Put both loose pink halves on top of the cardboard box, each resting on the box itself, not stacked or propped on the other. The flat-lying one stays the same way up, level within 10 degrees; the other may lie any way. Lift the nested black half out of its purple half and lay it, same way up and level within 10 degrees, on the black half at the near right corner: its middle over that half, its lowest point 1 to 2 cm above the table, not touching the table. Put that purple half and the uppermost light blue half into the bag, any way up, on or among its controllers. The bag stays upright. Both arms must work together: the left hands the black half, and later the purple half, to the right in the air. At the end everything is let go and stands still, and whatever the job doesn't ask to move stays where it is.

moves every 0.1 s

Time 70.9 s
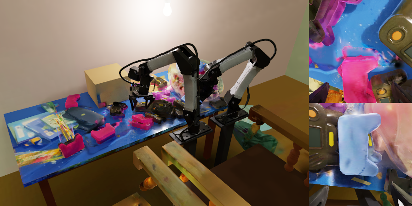C533 R564699560488587547568473568092 L477702542478596483577528557092

R497508507 L495513498500498500500
R498511509 L495518497
R499512508 L496518496499498499500
R501509504 L498511497
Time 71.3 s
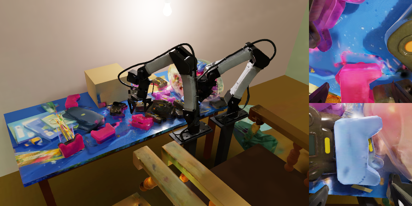C533 R563702563487587548569473567092 L476708541479596482576528558092

R501508503 L498509498
R500508503 L498509498
R500508503 L498510498
R501506501 L500507498
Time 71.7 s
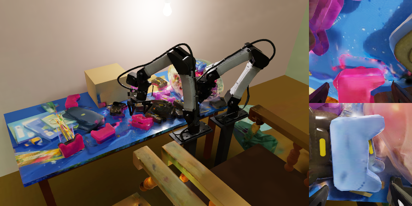C533 R563705564488587548569472567092 L475711541479596482576528559092

R500505501 L500506499
R499506501 L499506499
R499507501 L499508498
R500507501 L499509497
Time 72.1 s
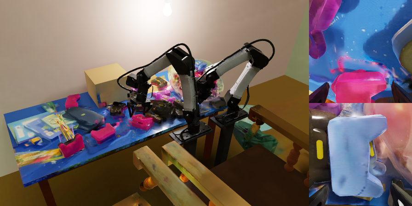C533 R562706565488587548568472567092 L474713540479596482576528559092

R501505500 L499506498
R501503499 L500503499
R500502498
R499501498
